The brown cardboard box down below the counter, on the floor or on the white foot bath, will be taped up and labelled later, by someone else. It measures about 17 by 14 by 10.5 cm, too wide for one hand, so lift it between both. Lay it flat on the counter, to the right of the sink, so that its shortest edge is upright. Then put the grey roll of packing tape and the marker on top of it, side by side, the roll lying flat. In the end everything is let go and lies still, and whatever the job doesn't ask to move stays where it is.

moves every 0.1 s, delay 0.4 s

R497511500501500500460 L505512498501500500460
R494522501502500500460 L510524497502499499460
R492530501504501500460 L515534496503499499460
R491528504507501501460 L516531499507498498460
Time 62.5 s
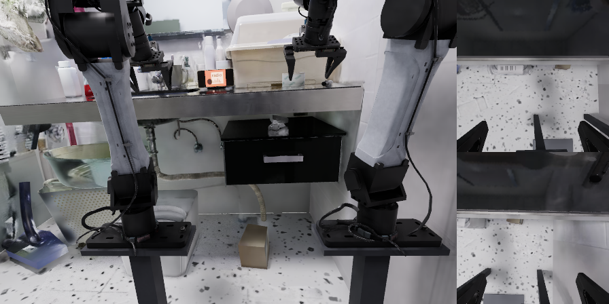C516 R556499417500587550600502496094 L445505425504589546600498495095

R491525508510502501460 L516528503510497499460
R494514510510503501473 L510516506510497499474
R494515511511503501490 L510517508510497499492
R493517512511503501500 L511520509511496498500
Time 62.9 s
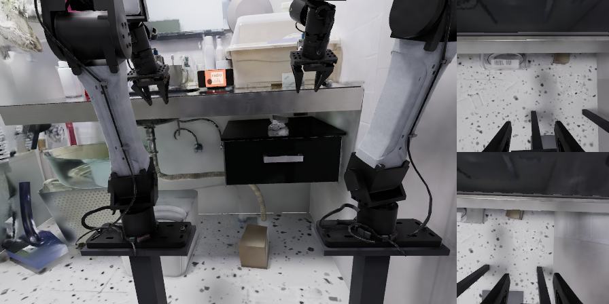C516 R553511415500588547600502498027 L450518421507591542600496494026

R492525509510503501500 L515530506509497498500
R494516509509502501500 L511519507508497498500
R494515511510503501500 L510517510510496498500
R494516512511503502500 L511520511511496498500
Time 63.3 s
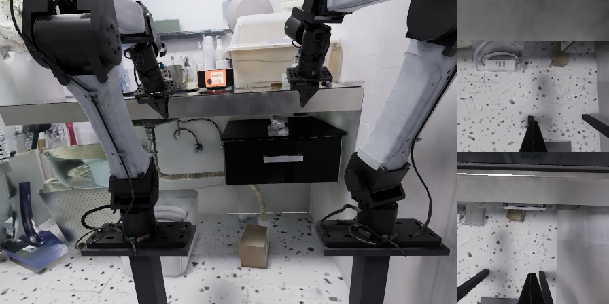C516 R551520415499586551600502497000 L454528421507589546600495494000

R492524510511502502500 L515529507510497498500
R494516510509502501500 L510519508509497498500
R493515512510503501500 L510517512509497498500
R492516514511503502500 L512519514510497498500
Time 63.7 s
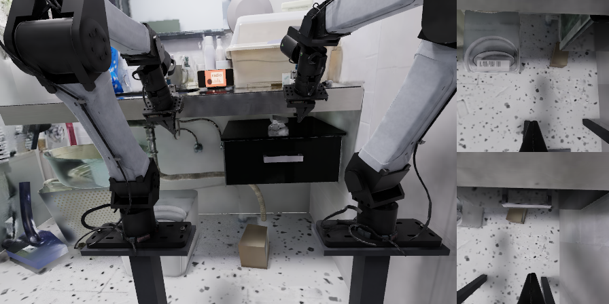C516 R548530415499584554600503497000 L459539420508587548600494495000

R492526511510503502500 L516528511510498497500
R495517510509503502500 L512519510508497498500
R493514513510503502500 L511517513509497497500
R492516516511503502500 L514518517510497497500
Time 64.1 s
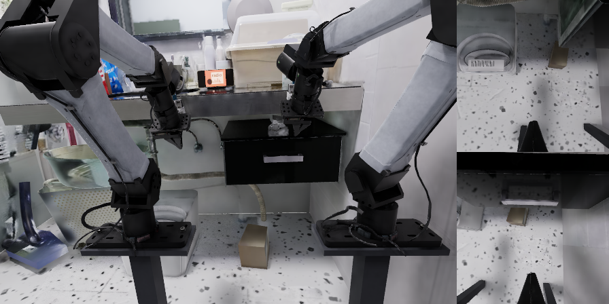C516 R546540416499582557600503497000 L463550420509586551600493494000

R491526514509502502500 L516530514508498497500
R494520512507502501500 L513523512506498498500
R492517514508503502500 L513519516508497497500
R490517517510503503500 L515518519510498496500
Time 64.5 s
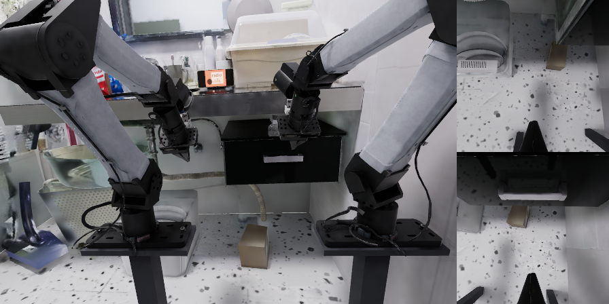C516 R544549416498580560600505497000 L467560420510584554599492494000

R490526516509503502500 L518528517508498497500
R494520513507503502500 L514520514507498497500
R493517516508503503500 L515517518509498496500
R491516519510502503500 L517517521510498495500
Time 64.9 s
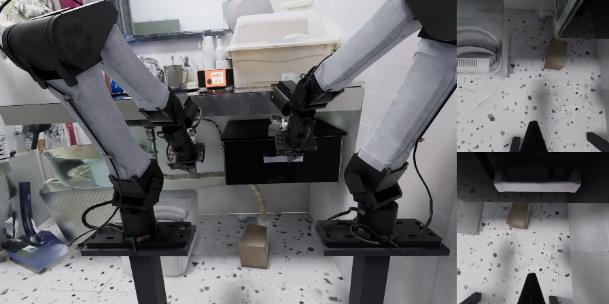C516 R542559417498579561600505497000 L471571420511584554599491493000

R490526518509502503500 L519527519509499496500
R492519514507502502500 L515519516508499496500
R491516517508502503500 L516516519510499495500
R490515520510502504500 L518515523511499494500
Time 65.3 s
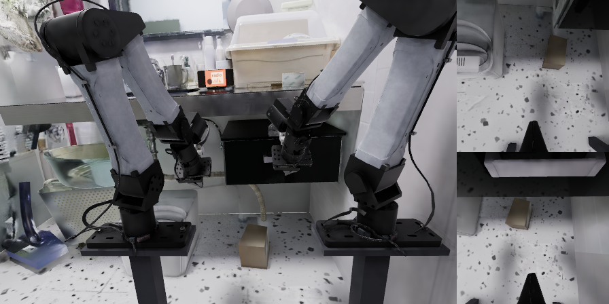C516 R540570418498578562600506496000 L476582422512583554599490493000

R490526519509502503500 L521526521510500495500
R493520514507502503500 L516518517509500496500
R492517517509502504500 L518514521511500495500
R491516521511501505500 L520514526513501493500
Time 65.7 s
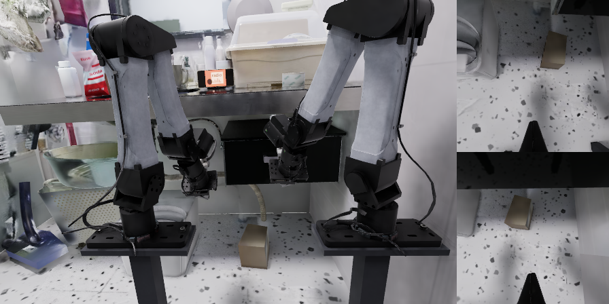C516 R538580420498577563600506496000 L480593423514583554599489491000

R491526520509501504500 L522524525512502494500
R493519516508501503500 L518517520510501494500
R491515521509500504500 L520514522511502493500
R488515527511500505500 L521515524512502492500
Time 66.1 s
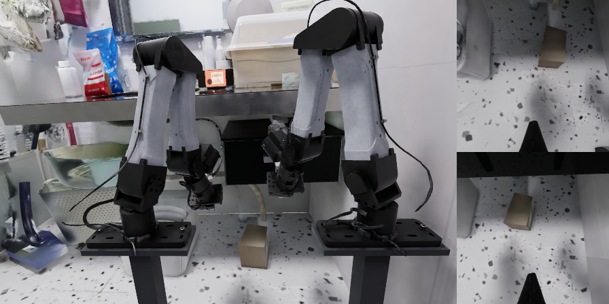C516 R537591422497577564600507496000 L483604424516582555599488489000

R489525527510499505500 L521527522511504493500
R491520520508499504500 L517520515508504494500
R493519521508498504500 L518518516508505494500
R493520525508498505500 L520519519509507493500
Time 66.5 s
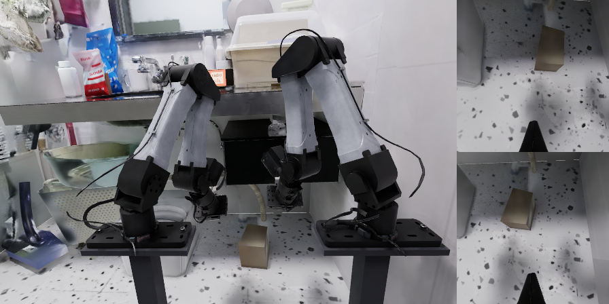C516 R536602424496576565600508496000 L487614428519579559598486487000

R494530526507497504500 L520530519508508494500
R497524518505498503500 L513525511505508496500
R497523518505497503500 L512522513505509496500
R498525521505496503500 L512521519505510495500
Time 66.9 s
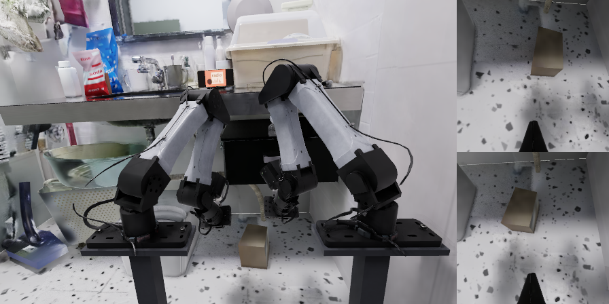C516 R534612427494574567599511497000 L491624433524575562597483484000

R499533524505495503500 L510530522504511495500
R501527516503496502500 L507524514502509497500
R501526515502494501500 L506524513500511498500
R501527519502493502500 L506525515499513499500
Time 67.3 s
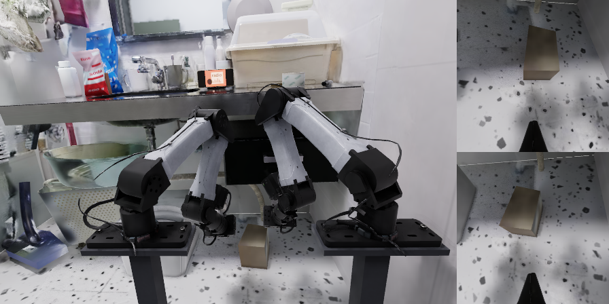C516 R533622432491572569599514499000 L495634436531572563595480476000

R502534524502492502500 L505533519498514499500
R504528515500494501500 L502529511497512500500
R504529513499493500500 L501530507494514501500
R504531514498491500500 L501532508493516502500
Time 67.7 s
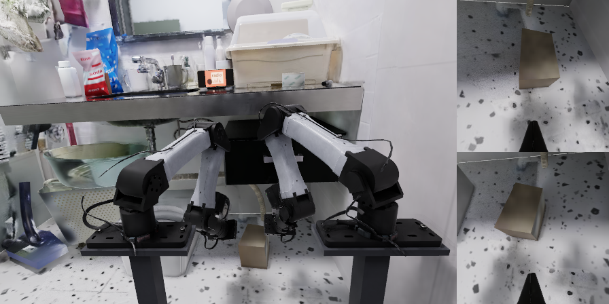C516 R534632437487571569599516503000 L498642444539568562592477468000

R506538518497491500500 L501533515493517502500
R508534510495492500500 L499529509493514502500
R507531504494492499500 L499528501492514502500
R504528502494492499500 L500527496492513502500
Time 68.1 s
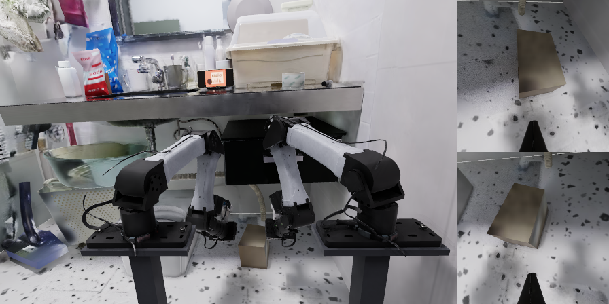C516 R535641445482569570598518508000 L499649452545568557588476459000

R504527503494492499500 L499526497492512501500
R505525501494494499500 L498521498493510501500
R505522499495494499500 L498518497494509501500
R504520497495495499500 L498516495495508501500
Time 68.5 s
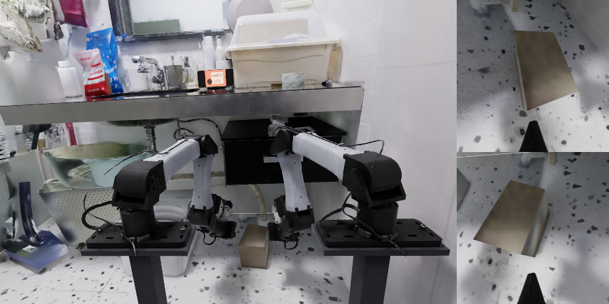C516 R537649451478570568598518512000 L499655460550570550583476450000

R504519496495495500500 L498516494495507500500
R504517496496496500500 L498515494495506500500
R504516497496496500500 L497514495496506500500
R504516497496497499500 L498513496496506500500
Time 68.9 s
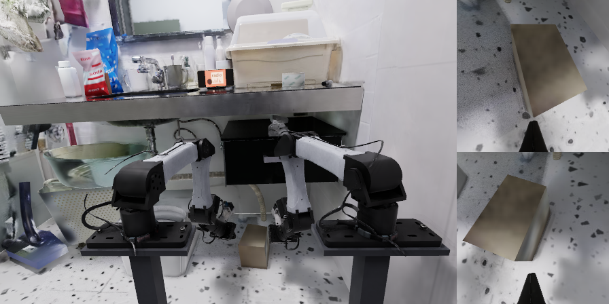C516 R538653454476572565597519516000 L499658463552572545580476445000

R503514496497497499500 L498511495497505499500
R503512495497498499500 L498509493497504499500
R503510493497498500500 L498508491497503499500
R504509493 L498507492497503499500
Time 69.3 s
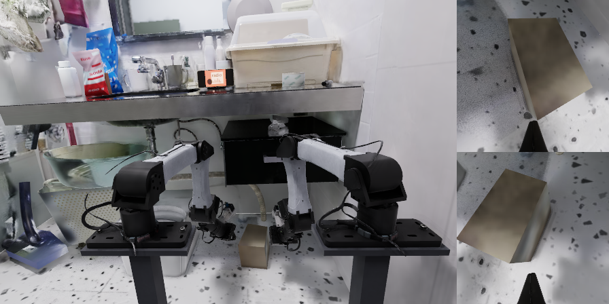C516 R539656455474573563597519518000 L499660464553574541578475443000

R503508495 L499507493498502499500
R503508495 L499506494498502498500
R502507495 L499505495
R501505496 L499503497
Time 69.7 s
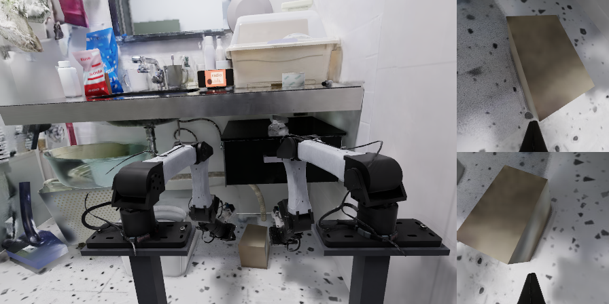C516 R539657455473574562596519519000 L498661464554575540578475442000

R500502499
hold
hold
hold
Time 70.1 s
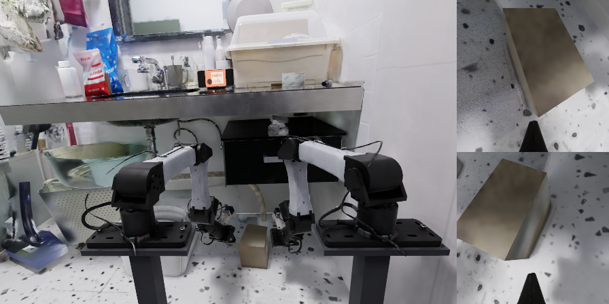C516 R540659454473575560596519519000 L498663462555575537576473442000

hold
hold
R500504508502500500500 L502504508501501499500
R500508515503499501500 L504508516501502498500
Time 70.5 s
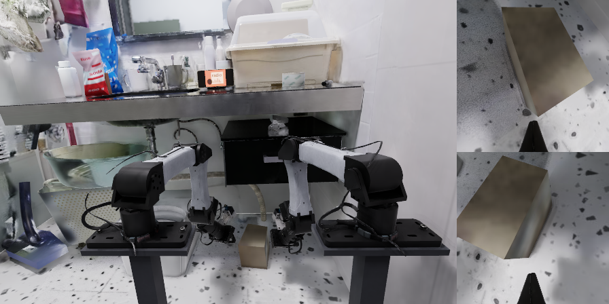C516 R539659454473575560596519520000 L498663462556574537576472441000

R500514525505498502500 L507514526502503496500
R500518529506496503500 L507518529501504495500
R499516522504496502500 L505517520499503496500
R496515518503496502500 L506517514498503496500
R494514516502496502500 L507516510497504497500
R493513518502496502500 L509516512498504497500
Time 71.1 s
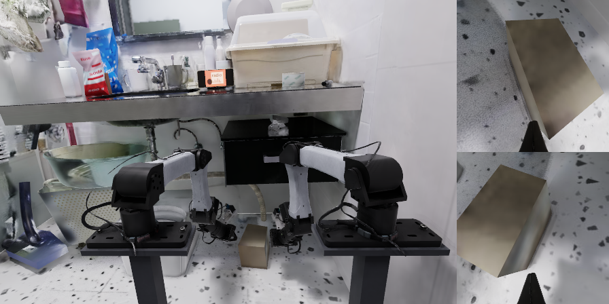C516 R540662462471570565596520522000 L501666472559570540573473438000

R495510511501497501500 L507512505497503498500
R492507506 L510509498496503498500
R488505504 L513506493496502498500
R485504505 L515505493497502498500
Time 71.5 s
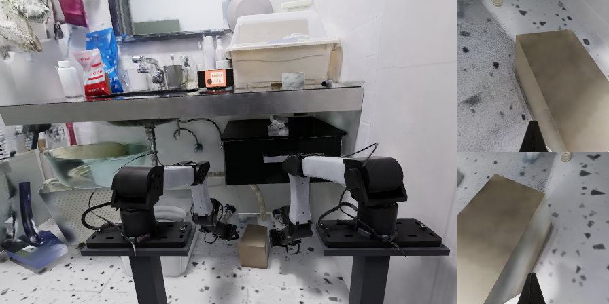C516 R539667469467566567594521526000 L502670480563567540571472435000

R486502504 L514504494497502498500
R484501503 L517503493497502498500
R481499503 L519503491497502498500
R478499503 L522502490497502498500
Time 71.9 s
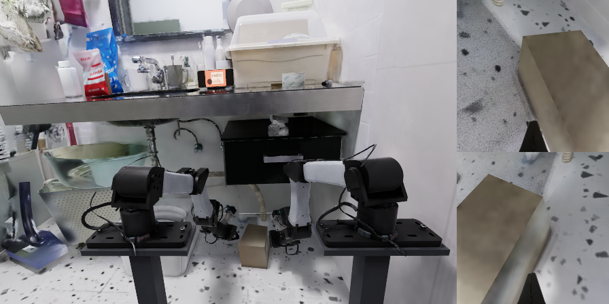C516 R539669472468567567595521525000 L503672481563567539571471435000

R476498503501498502500 L524502489498502499500
R476497502502497503500 L523502489498503499500
R476496501502496503500 L523502489498503499500
R476495501501495503500 L522501489499503499500
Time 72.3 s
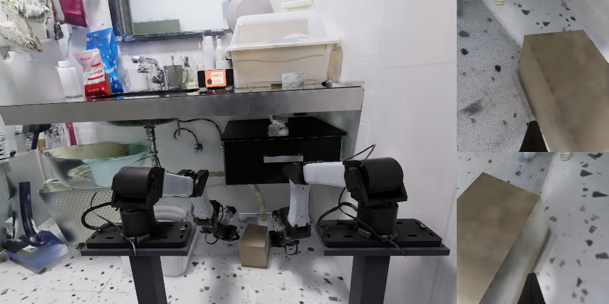C516 R539670473469567567595519524000 L503673482563567539571470436000

R476495500501495503500 L522501489499504499500
R477495500501495503500 L522501489499504499500
R477495501501495503500 L522501489499504499500
R478495500501495503500 L521501489499504499500
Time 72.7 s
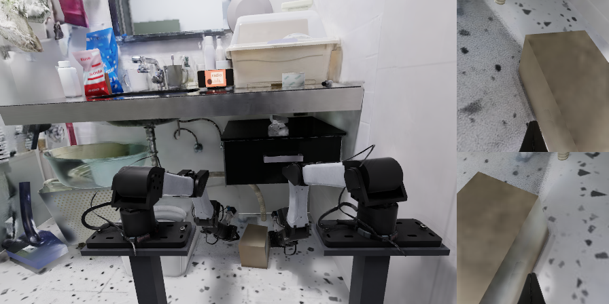C516 R539671473471568568596519523000 L503673482563567540572470437000

R478495501501495504500 L521500490499504498500
R479495500501494504500 L521500489499505498500
R478495500502494504500 L520499489499505497500
R478495500502494504500 L520499489499505497500
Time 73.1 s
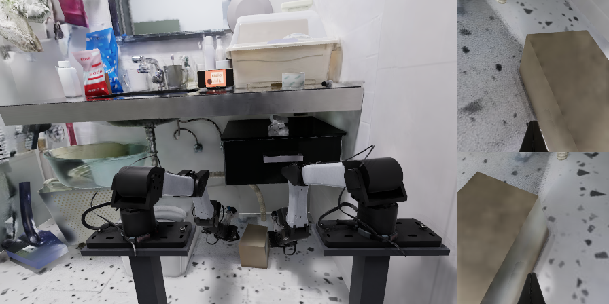C516 R539671473472568568596518521000 L503673482562568540573470438000

R478495500502494504500 L520499489499505497500
R478495500502494504500 L520499489499506498500
R478494500502493503500 L521499489500506498500
R478494500502493503500 L520499489500506498500
R478494500502493504500 L520499489499506497500
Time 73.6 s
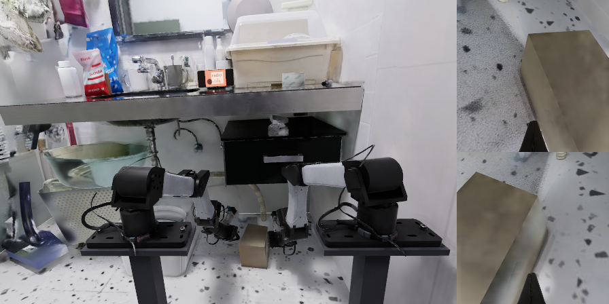C516 R539671473472568568596519521000 L503674482561568540573470439000

R500500500500500500500 L500500500500500500500
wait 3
R499498500502493505500 L501500497500502500500
R500496501503487510500 L500501496500504500500
R497495501503487510500 L502501494500504500500
R492494500502490507500 L505501493500504500500
R491493500502494503500 L507501492499503500500
R489493500502495502500 L509500491499503499500
R486492501502496502500 L511500490499503499500
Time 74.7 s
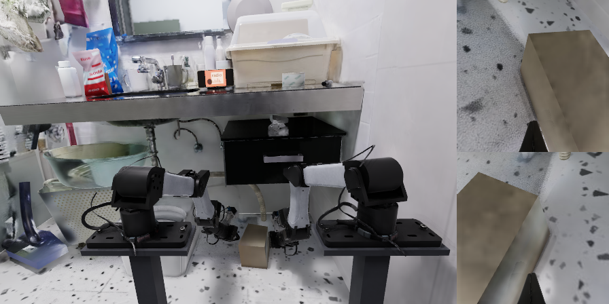C516 R539672473464565567593524527000 L503674482561568540573471438000

R486492501502496502500 L512500490499503499500
R486492501502496502500 L511500490498503499500
R487492500502496502500 L511500490497503499500
R487492501502496502500 L511500490496503500500
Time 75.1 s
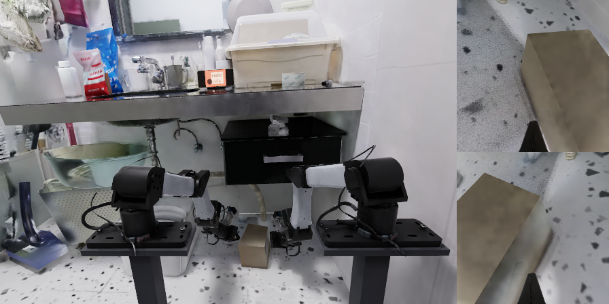C516 R539671473463565566593525528000 L503674482561567541573472438000

R487492500502496502500 L511500489496503500500
R488492501501496503500 L511500490496503499500
R488492502501496503500 L511499490496504499500
R489492503501496503500 L511499491496504499500
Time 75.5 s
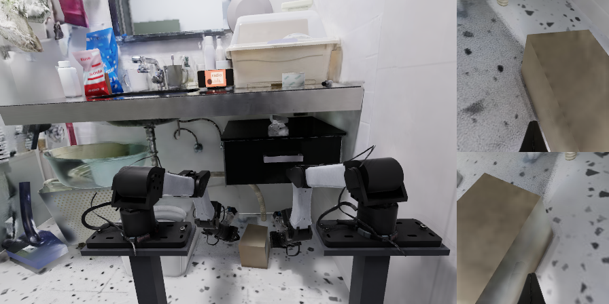C516 R539671473463565567593524527000 L503674482561567542573473438000

R489492503501496503500 L511499491496504499500
R489492503501496503500 L511499491496504499500
R489492503501496503500 L510499491496504498500
R489492503501496503500 L511499491496504498500
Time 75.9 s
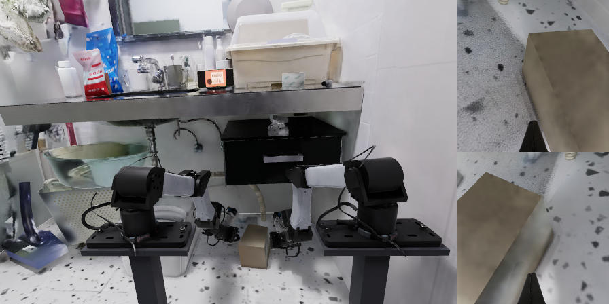C516 R539672472463565567593524527000 L503674482560568543574474438000

R489492503501496503500 L511499491496504498500
R489492503501496503500 L511499491496504498500
R489492503501496502500 L510499491496504498500
R489492503501496502500 L511499491496504498500
R489488501501496502500 L511493491496504498500
R489484500501496503500 L512487491496504498500
R487476493501496503500 L511478484497504498500
R487466491503496503500 L512468481499504498500
R488462495506497503500 L513463485502504496500
R490457507510498504500 L515458498507504495500
R492457526514499504500 L517458517511504493500
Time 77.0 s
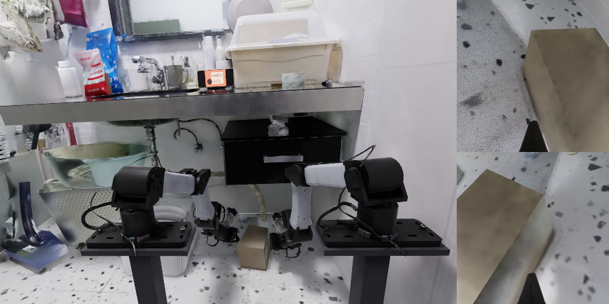C516 R538672468463568564593525527000 L502675478559571539575472440000

R494457537516499504500 L519458528513504492500
R495458544517500504500 L519459535514504492500
R495459544517500504500 L519461533513504492500
R495461542516500504500 L519463530511504492500
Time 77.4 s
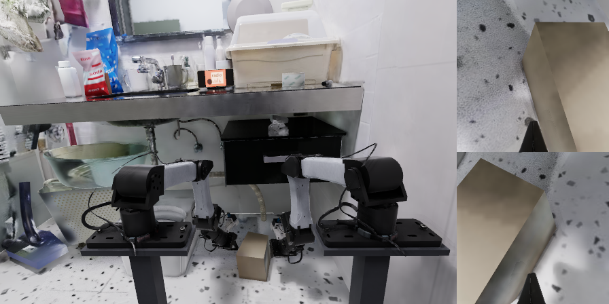C516 R536671454462574556593527527000 L500674464556577531575468442000

R495462541516500504500 L519464528511504492500
R495462541516499504500 L519465527510504492500
R495462541516499504500 L519465527510504492500
R495464539515499504500 L518467524509504492500
